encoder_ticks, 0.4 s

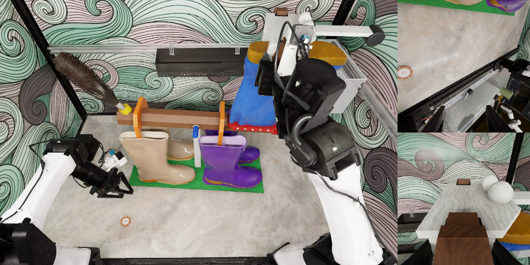R joints 28 80 124 -41 35 -3, 323 -237 605, 99 -11 5, -11 -99 1, 67. L joints -2 80 72 -90 38 6, 195 193 201, -11 -62 -78, -5 -78 63, 49. Camera -127 -56 888, 64 1 -77, 0 -100 -1
2367,2960,3458,1584,2441,2014,67,2022,2953,2866,1023,2483,2121,49

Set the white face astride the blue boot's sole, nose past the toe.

2359,2927,3354,1665,2430,2019,26,2022,2953,2866,1023,2483,2121,50
